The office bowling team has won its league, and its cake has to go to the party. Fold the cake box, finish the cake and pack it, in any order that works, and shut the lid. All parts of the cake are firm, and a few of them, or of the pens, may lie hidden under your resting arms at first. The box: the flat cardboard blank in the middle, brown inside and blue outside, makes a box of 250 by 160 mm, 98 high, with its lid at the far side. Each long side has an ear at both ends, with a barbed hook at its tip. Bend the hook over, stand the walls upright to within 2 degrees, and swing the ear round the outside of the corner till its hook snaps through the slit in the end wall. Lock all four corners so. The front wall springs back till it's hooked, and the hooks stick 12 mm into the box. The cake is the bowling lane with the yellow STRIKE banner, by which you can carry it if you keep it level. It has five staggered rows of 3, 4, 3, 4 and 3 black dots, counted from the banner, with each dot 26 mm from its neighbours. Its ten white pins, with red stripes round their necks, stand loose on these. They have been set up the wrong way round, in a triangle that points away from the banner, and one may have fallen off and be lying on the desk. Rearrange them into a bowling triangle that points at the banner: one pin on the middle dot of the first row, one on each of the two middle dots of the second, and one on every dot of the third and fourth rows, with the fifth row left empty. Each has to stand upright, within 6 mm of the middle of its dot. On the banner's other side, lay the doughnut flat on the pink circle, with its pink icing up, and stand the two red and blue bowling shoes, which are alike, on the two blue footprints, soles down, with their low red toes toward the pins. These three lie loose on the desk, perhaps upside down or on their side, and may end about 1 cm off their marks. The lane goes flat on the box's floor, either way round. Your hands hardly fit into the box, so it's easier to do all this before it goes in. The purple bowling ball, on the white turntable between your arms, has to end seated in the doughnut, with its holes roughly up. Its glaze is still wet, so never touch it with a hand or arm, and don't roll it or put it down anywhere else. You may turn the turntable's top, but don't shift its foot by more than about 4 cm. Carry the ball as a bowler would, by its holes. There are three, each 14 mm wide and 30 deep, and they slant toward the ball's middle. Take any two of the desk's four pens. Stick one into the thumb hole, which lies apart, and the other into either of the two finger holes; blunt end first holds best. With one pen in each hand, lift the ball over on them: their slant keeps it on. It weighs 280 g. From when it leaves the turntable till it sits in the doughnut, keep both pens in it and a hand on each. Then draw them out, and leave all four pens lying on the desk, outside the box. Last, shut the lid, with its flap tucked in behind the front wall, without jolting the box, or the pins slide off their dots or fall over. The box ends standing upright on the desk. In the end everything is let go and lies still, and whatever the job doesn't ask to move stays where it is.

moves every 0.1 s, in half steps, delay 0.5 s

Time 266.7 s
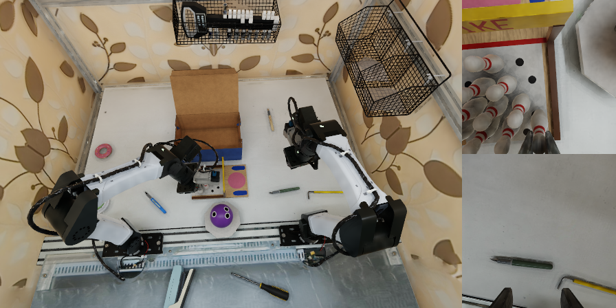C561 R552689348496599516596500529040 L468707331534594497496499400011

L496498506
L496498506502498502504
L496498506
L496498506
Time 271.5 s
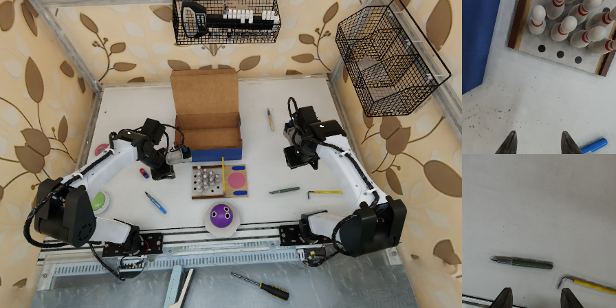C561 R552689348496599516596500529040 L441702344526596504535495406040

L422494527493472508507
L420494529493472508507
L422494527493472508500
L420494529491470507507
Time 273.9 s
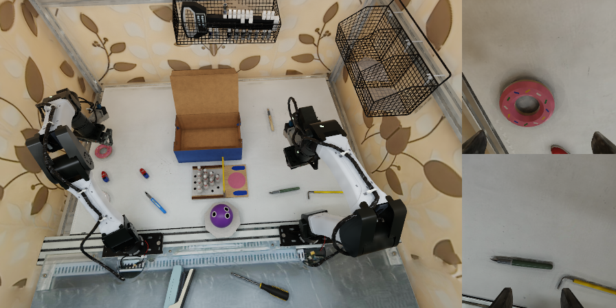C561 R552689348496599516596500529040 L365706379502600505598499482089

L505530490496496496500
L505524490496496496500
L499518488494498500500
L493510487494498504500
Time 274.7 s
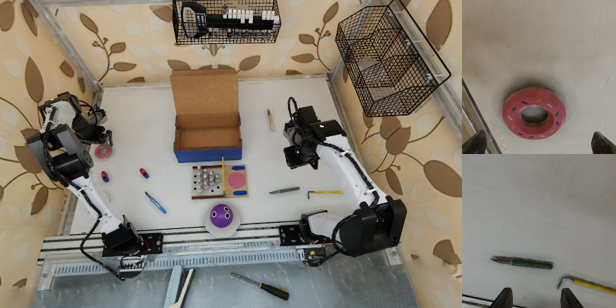C561 R552689348496599516596500529040 L363711379502600504599498487089

L501510486492498499500
L501510486494498500500
L501508486494498500500
L503506486494498498500
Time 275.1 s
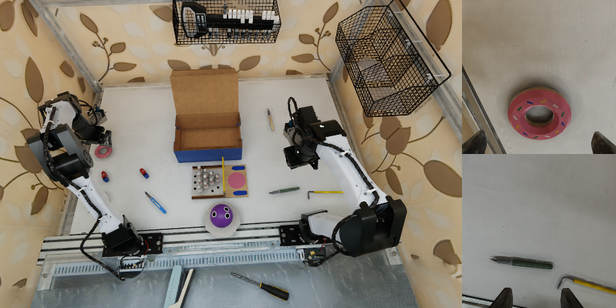C561 R552689348496599516596500529040 L362711379500600503599501487089

L503504486494498498500
L503504488494498498500
L503504488494498498500
L503504488494498498500
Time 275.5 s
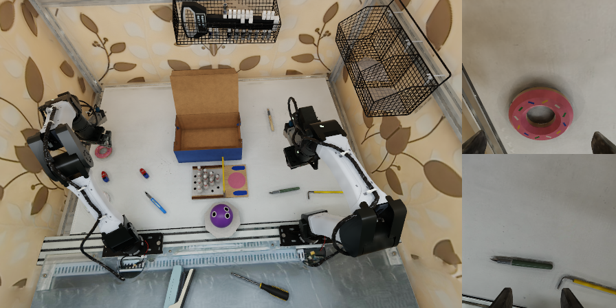C561 R552689348496599516596500529040 L362712379499600503599501487089

L503504488494498498500
L503504488494498498500
L503504488494498498500
L501504488
L501502492
L498500496
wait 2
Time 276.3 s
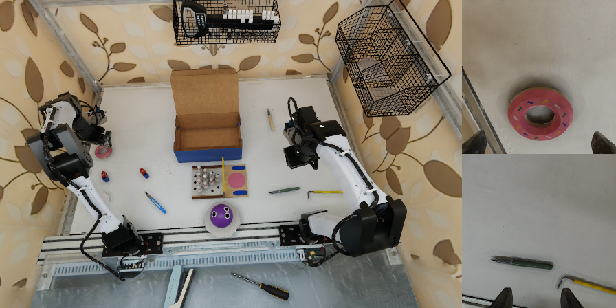C561 R552689348496599516596500529040 L362712379499600502599501487089

hold
hold
L498512496
L498522494
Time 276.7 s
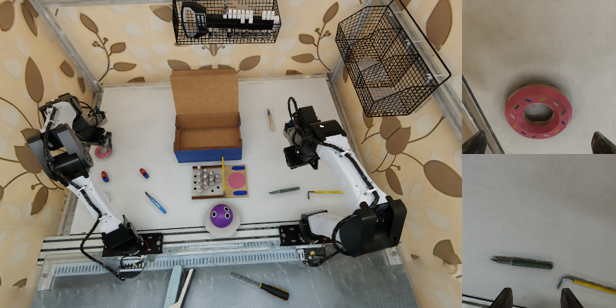C561 R552689348496599516596500529040 L362712378500600500599500488089

L499526492
L498528496
L496524502
L498524506
L498526504
L498526504
L498526502
L500520502
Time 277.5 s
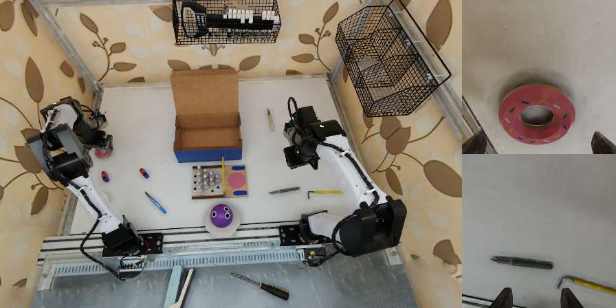C561 R552689348496599516596500529040 L362715376501600499599499489089

L500514502
L500510502
L500508502
L500508500
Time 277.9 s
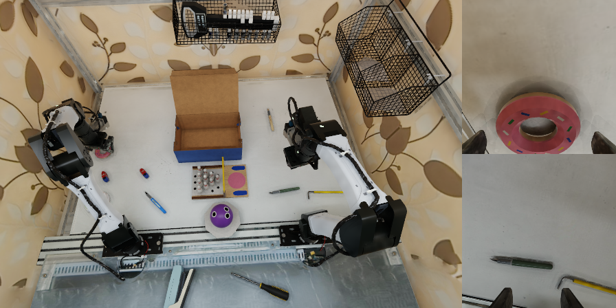C561 R552689348496599516596500529040 L362718377501600499599499489089

L500508500
L500508500
L500508500
L500508500
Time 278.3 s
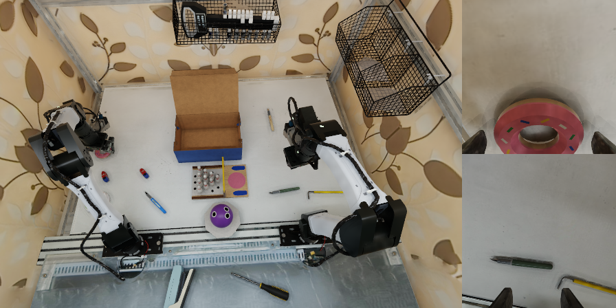C561 R552689348496599516596500529040 L362720377500600499599500489089

L500508500
L500506500
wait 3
L500500500500500500476
L500500498500500500476
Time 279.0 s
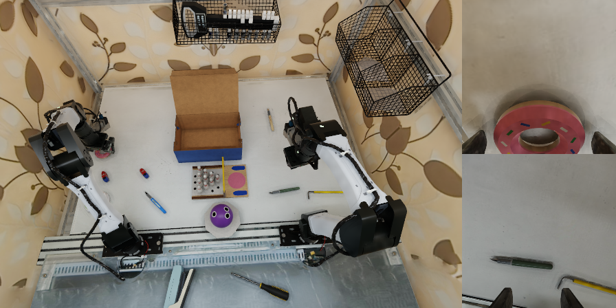C561 R552689348496599516596500529040 L362720377500600500599500489089

L502500498500500500486
hold
L500500498500500500496
L502500498500502500495
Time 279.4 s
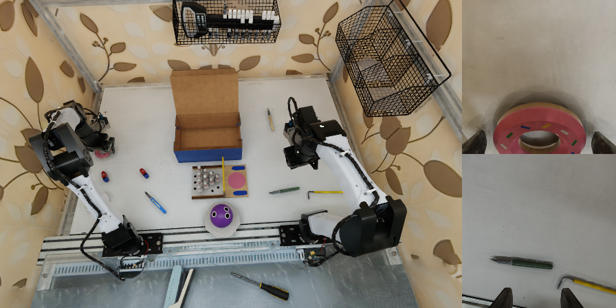C561 R552689348496599516596500529040 L362720377500600500599500489084

L502500498500502500505
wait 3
R530502502500502498500 L521484485500508500500
R560504502500506496500 L542468473500514500500
R584506504500508494500 L561454460500520500500
R564506498 L552452471500518500500
R558510496498498494500 L552436477504522502500
R560512496498496494500 L551426479506522502500
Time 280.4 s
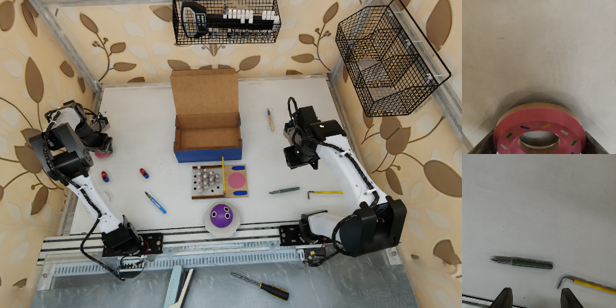C561 R552689348496599516596500529040 L362720377500600500599500489070

R572516497498498494500 L560418468506524502500
R552514497 L545430479506520502500
R518512499500494502500 L550432475506520502500
R492510501500492506500 L554438468504520502500
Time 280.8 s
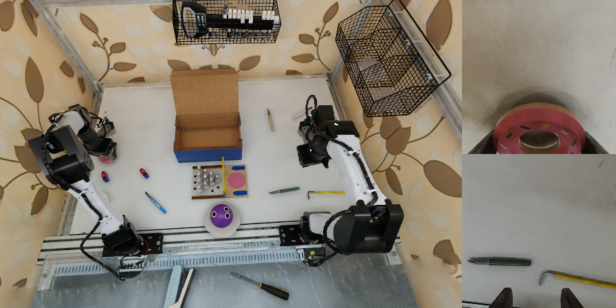C561 R564689350499599516598497521040 L369719370501600497598498482070

R482510503499494510500 L565432460502524500500
R484508501499496510500 L552438473504520500500
R486510501499496508500 L554442473504520500500
R488510499499496508500 L562450466502520500500
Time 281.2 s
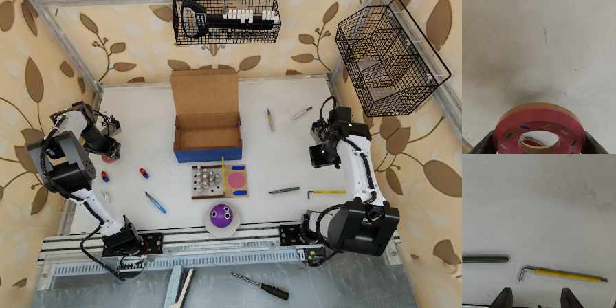C561 R574690349503599516598495517040 L377711366500600499596499471070

R490510499500496506500 L575448459502524500500
R490508499500496506500 L560452470502520500500
R492506499 L560456472504518500500
R492506499 L566466468502518500500
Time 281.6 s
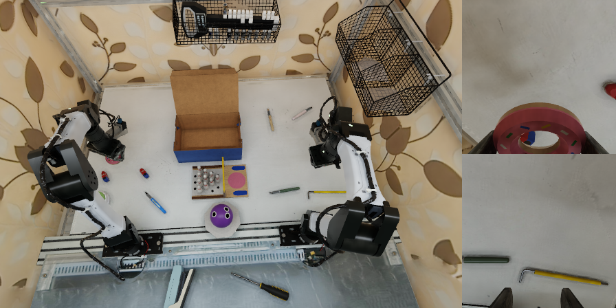C561 R574690349501599516598496519040 L385704362500600499592500462070

R492506499 L581468461502522500500
R492506499 L564468474502516498500
R492506499 L562470476502514498500
R492506499 L566478474502512498500
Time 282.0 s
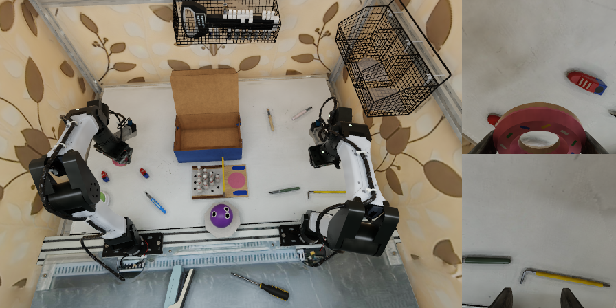C561 R573690349500599517598497519040 L395699357500600499588500452070

R492506499 L584480469502516498500
R494504500 L566480476504512498500
L561478480506510498500
L566482476504510498500
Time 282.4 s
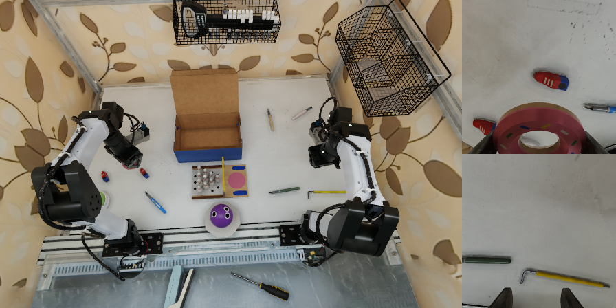C561 R573690349499599517598497520040 L405697353500600499581500441070

L584482471504514498500
L566482478504510498500
L561482480504508498500
L566482478502508498500
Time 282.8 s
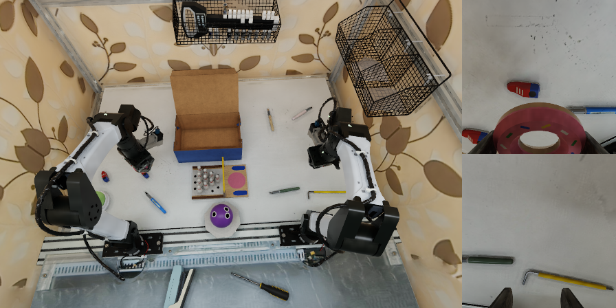C561 R572691349498599517598499520040 L416697349499600499574500433070

L582482475502514498500
L563482480502510498500
L563482488502508498500
L569482495502510496500
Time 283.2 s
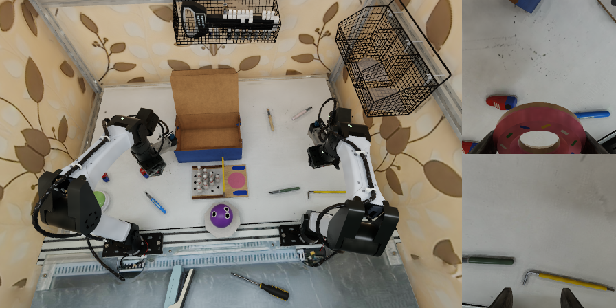C561 R572691349497599517598499521040 L428697346499600499567500426070

L589480494502514496500
L570478499504510496500
L572476505504510496500
L578476507504510496500
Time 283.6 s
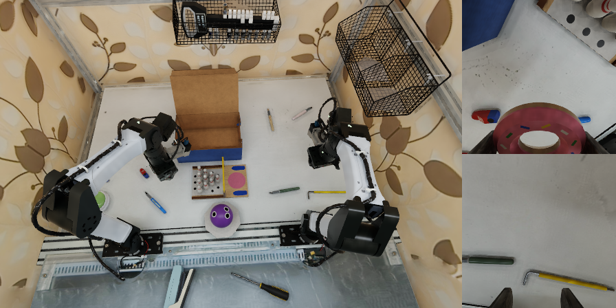C561 R572691349497599516598499521040 L438697342499600499559500420070

L594478510504514496500
L574478505504512494500
L570478507504510494500
L576476509504512494500
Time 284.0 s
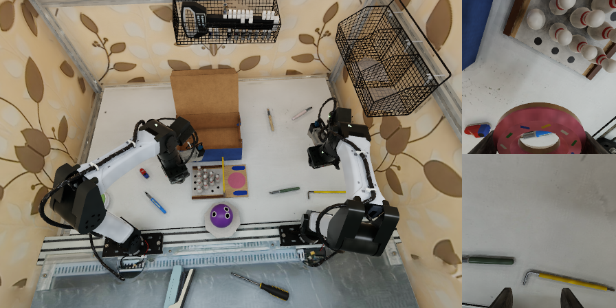C561 R572691349497599516598499521040 L449697340498600498551499414070

L595476514504516494500
L576480507502514496500
L570480505502512496500
L574478505502514496500
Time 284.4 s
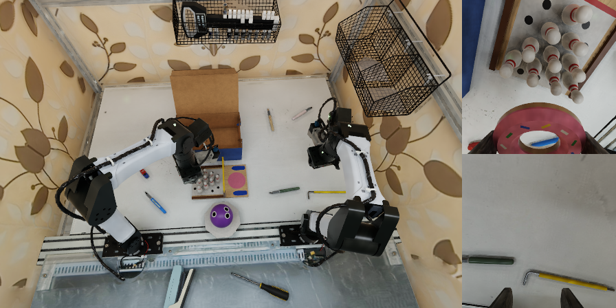C561 R572691349497599516598499521040 L461697340498600498543499410070

L592474508502518496500
L574478503502516496500
L570480501500516498500
L570482499500520498500
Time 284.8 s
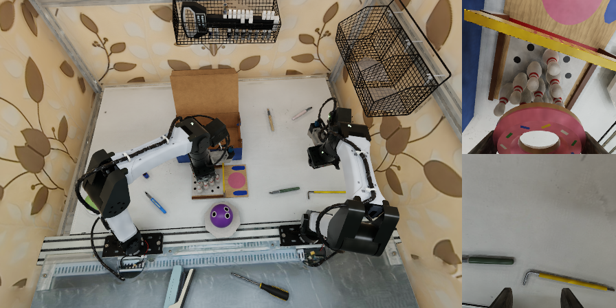C561 R572691349497599516598499521040 L473697342499600500535500406070

L588484504500524498500
L568486496500520498500
L555508492500524498500
L539522493500524500500
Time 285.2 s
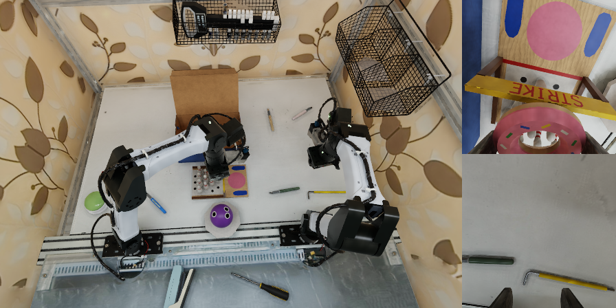C561 R572691349497599516598499521040 L484697343500600500527500404070

L540530497500526498500
L542526499502522496500
L542538501500518494500
L542548501501512492500
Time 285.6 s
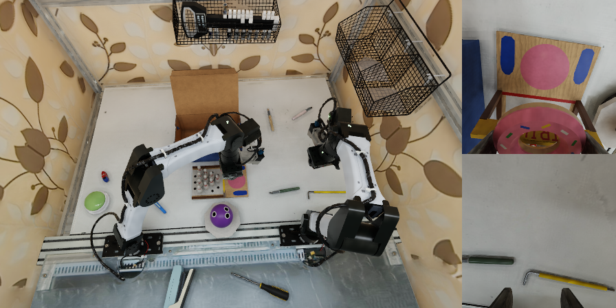C561 R572691349497599516598499521040 L496698344500600500518500402070

L542556501499510492500
L540560503499508492500
L540562503499506492500
L538560501499506492500
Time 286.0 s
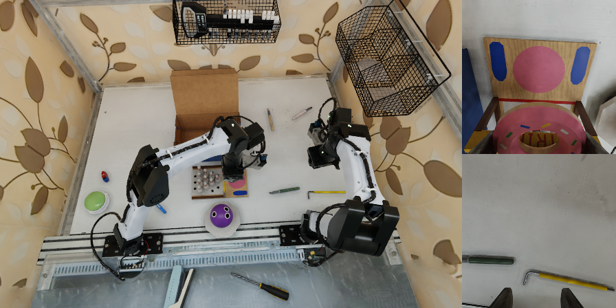C561 R572691349497599516598499521040 L497700343497600500509500400070

L526536496498504494500
L522504499501502490500
L518492503501500490500
L514490499501500492500
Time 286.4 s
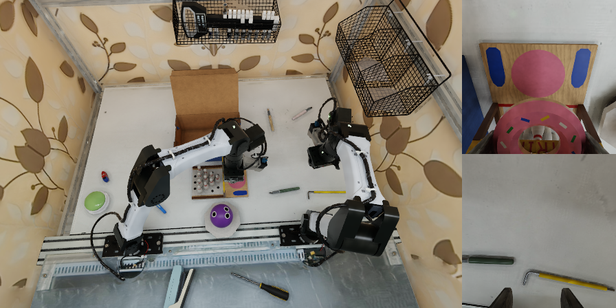C561 R572691349497599516598499521040 L498704343497600500505501400070

L510488497498500494500
L510488495
L510486497
L510486495
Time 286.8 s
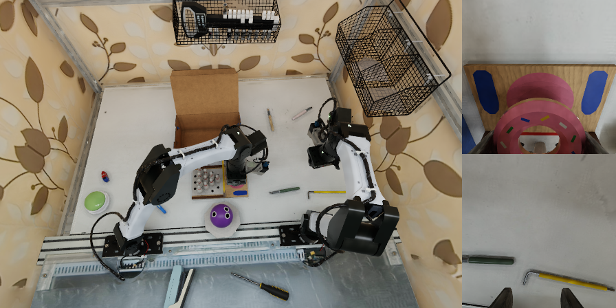C561 R572691349497599516598499521040 L500712344497600500504500400070

L510486495
L510486495
L510486495
L510486495
L510486497
L508486499
L506488500
L506488502
L506488502
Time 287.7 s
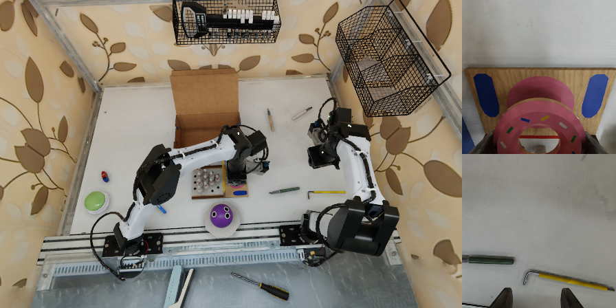C561 R572691349497599516598499521040 L501712344498600500504500400070

L506488502
L506488502
L506488502
L506488502
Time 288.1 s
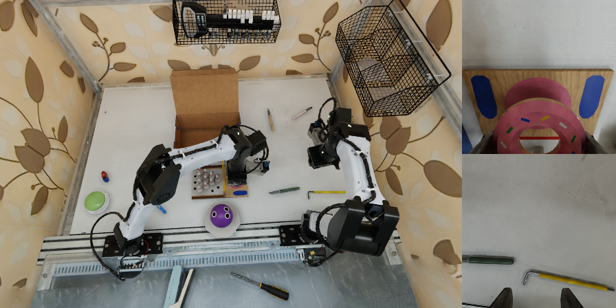C561 R572691349497599516598499521040 L501712343499600499504499400070

L504488502
L502490502
L502492500
L502492500
L502492500
L502492500
L502492500
L502492500
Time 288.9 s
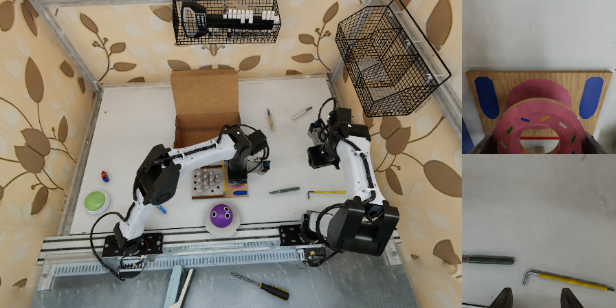C561 R572691349497599516598499521040 L502712344500600499504499400070

L502492500
L502494502
L500494500
L500496500
L500496500
L500496500
L500496500
L500496500
L500496500
L500496500
hold
L500496500
L500510500
L498520498
L498524498
L496530498
L498530498
L498532498
L498532498
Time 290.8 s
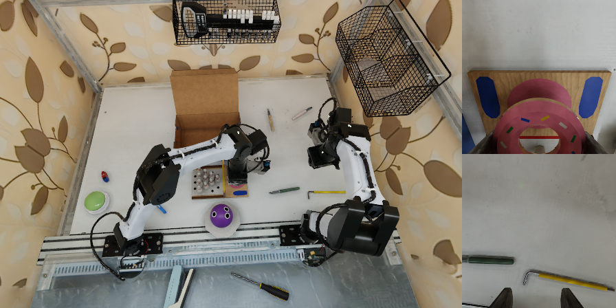C561 R572691349497599516598499521040 L502711344500600499504499400070

L496536498
L496538498
L496536496
L496530496
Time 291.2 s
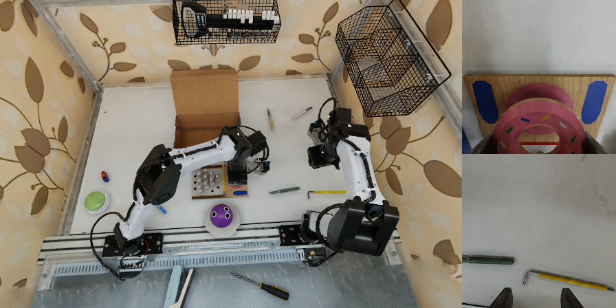C561 R572691349497599516598499521040 L502713344500600500504500400070

L496526496
L494526496
L492526495
L492526495
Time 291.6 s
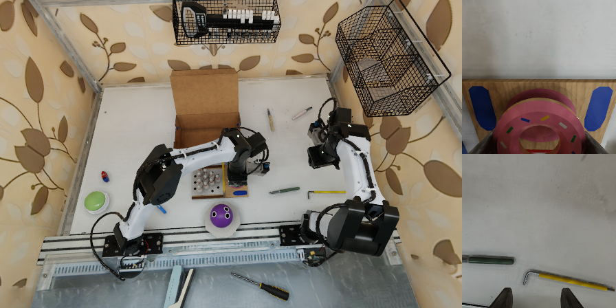C561 R572691349497599516598499521040 L502715344501600500504500400070

L492526495
L492526493
L492526493
L492524495
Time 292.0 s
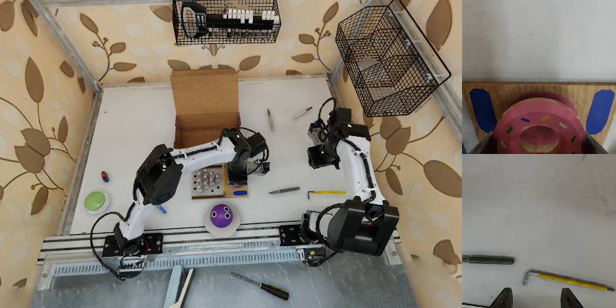C561 R572691349497599516598499521040 L502716344502600501504501400070

L496520498
L494520496
L494520496
L494520496
L494520496
L494520496
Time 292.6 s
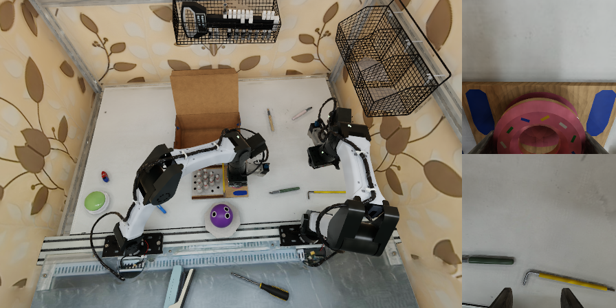C561 R572691349497599516598499521040 L502716344501600501504500400070

L494520496
L494520496
L494520496
L494518496
L498514498
L498510500
L500510500
L500510500
L500510500
L500510500
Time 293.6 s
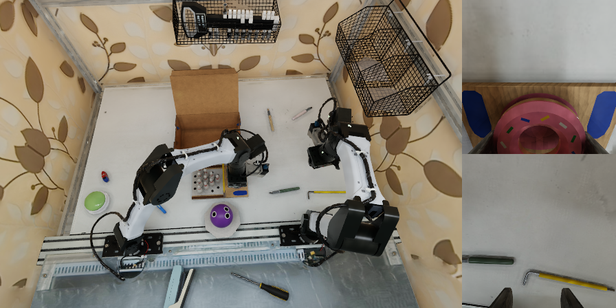C561 R572691349497599516598499521040 L502718344501600500504500400070

L500510500
L500510500
L500510500
L500510500
L500510500
L500508500
L500508500
L500508500
L500508500
L500508500
L498508500
L500508500
L500508500
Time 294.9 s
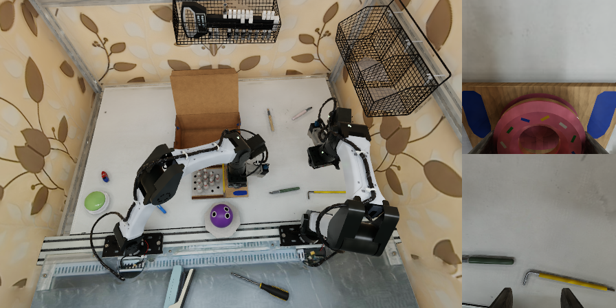C561 R572691349497599516598499521040 L502718344501600500504500400070

L500508500
L500508500
L500508500
L500508500
L500508500
L500508500
L500508500
L500508500
L500508500
L500508500
L500508500
L500508500500500500514
L500508500500500500513
L500504500500500500508
L500494500
L498494500
L498494500
L500494500
L498494500
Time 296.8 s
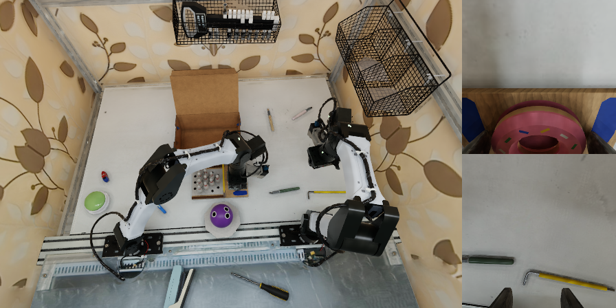C561 R572691349497599516598499521040 L502720343499600499504499400082

L498494500
L498494500
L500494500
L500494500
L498494500
L500494500
L500494500
L498494500
L500494500
L500494500
L500494500
L498466500
L498436500
L496392498
L494352500502498496500
L456354497502482498500
L416368492500468500500
L387398487500456502494
L378422492500450500494
L404444492502458498500
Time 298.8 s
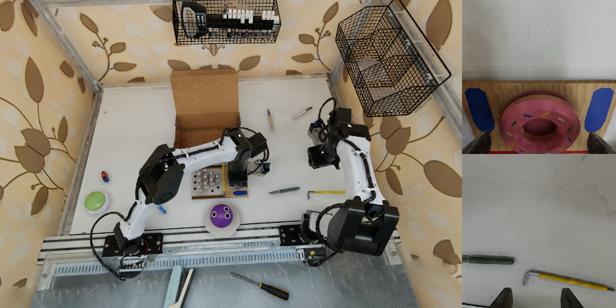C561 R572691349497599516598499521040 L502714344499600499504499400082

L416460494504460498500
L418466497504458496500
L428466497506464494500
L424462503509460493493
